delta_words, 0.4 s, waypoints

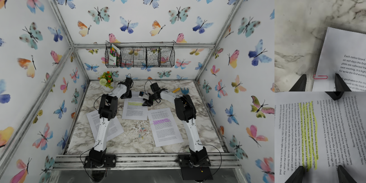R 62 874 582, -63 77 11, 17 0 99, 60. L -105 872 639, -9 95 29, 99 5 14, 48. Camera 890, 0 78 63, 100 0 0

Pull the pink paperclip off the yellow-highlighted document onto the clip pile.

R right 9 down 28 near 5 tipnear 1 cw 1 tipright 4 close 1 L right 2 down 4 away 7 tipaway 1 cw 1 tipright 2 open 1
